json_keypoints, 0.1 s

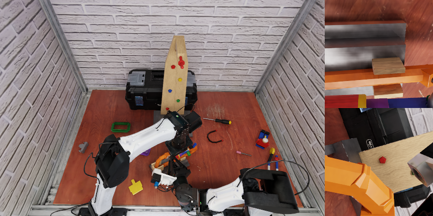R 197 15 144, 95 28 -9, 19 -33 92, 23. L 247 -20 128, 6 -12 -99, 46 -88 13, 0. Camera -116 65 887, 63 -1 -78, 1 -100 1
{"right": {"points": [82.9, -18.9, 154.4, 193.4, 22.3, 123.7, 201.4, 8.0, 163.4]}, "left": {"points": [240.3, -5.3, 247.4, 252.1, -28.4, 129.8, 242.9, -10.9, 127.1]}}

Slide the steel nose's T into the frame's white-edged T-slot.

{"right": {"points": [86.1, -16.1, 153.6, 197.2, 24.1, 125.6, 204.1, 11.8, 159.6]}, "left": {"points": [240.3, -5.4, 247.4, 252.2, -28.6, 129.8, 242.9, -11.0, 127.1]}}
